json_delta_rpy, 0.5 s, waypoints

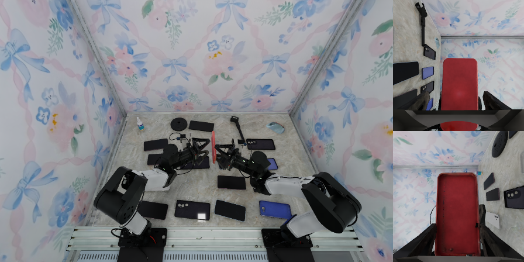R 304 -11 215, 49 87 1, 0 1 -100, 72. L 333 31 209, 48 -88 -1, 0 -1 100, 91. Camera -117 75 885, 63 0 -78, 0 -100 0

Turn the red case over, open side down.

{"right": {"position": {"x": 0.0, "y": 0.0, "z": -0.8}, "rotation": {"roll": -0.1, "pitch": 0.2, "yaw": 0.0}, "grip": 0.34}, "left": {"position": {"x": 9.2, "y": -12.2, "z": 5.3}, "rotation": {"roll": 0.0, "pitch": -0.2, "yaw": 0.2}, "grip": 1.00}}
